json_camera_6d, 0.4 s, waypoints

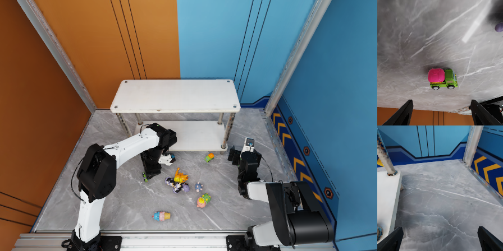R 271 119 821, 24 -48 84, 97 17 -18, 96. L -194 209 779, -38 70 60, 36 71 -60, 75. Camera 796, -1 -64 -77
{"right": {"position": [0.271, 0.119, 0.821], "rotation": [0.058, -0.861, -0.505, 0.968, 0.172, -0.182], "gripper": 0.096}, "left": {"position": [-0.194, 0.209, 0.779], "rotation": [0.853, 0.009, 0.522, 0.361, 0.712, -0.602], "gripper": 0.075}}

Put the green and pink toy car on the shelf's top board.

{"right": {"position": [0.271, 0.119, 0.820], "rotation": [0.058, -0.861, -0.505, 0.968, 0.172, -0.182], "gripper": 0.096}, "left": {"position": [-0.209, 0.247, 0.811], "rotation": [0.851, 0.001, 0.526, 0.369, 0.712, -0.598], "gripper": 0.073}}
